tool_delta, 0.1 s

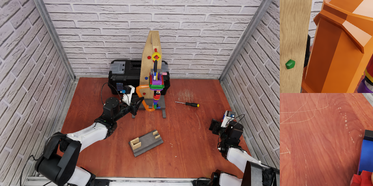R 473 795 430, 26 46 85, 95 1 -30, 81. L 12 649 491, 74 7 67, 66 -22 -71, 16. Camera 887, 1 78 63, 100 -1 0

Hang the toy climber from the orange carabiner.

R500524502485507506501 L500500500500500500485
